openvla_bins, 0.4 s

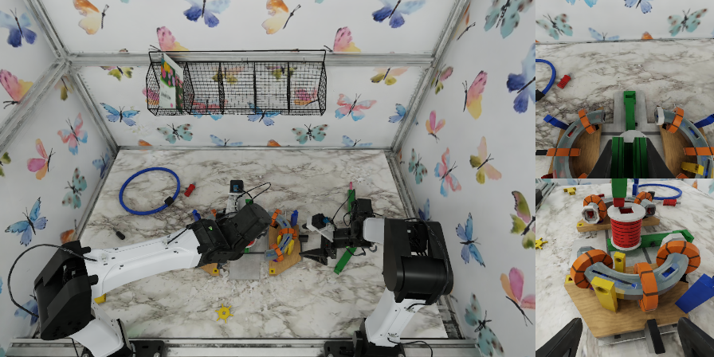R 113 185 892, -89 15 43, 17 -77 62, 90. L -76 90 808, 0 -31 95, 100 3 1, 26. Camera 883, 0 -63 -78

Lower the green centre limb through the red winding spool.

128 128 128 128 128 128 246 128 128 128 128 128 127 0
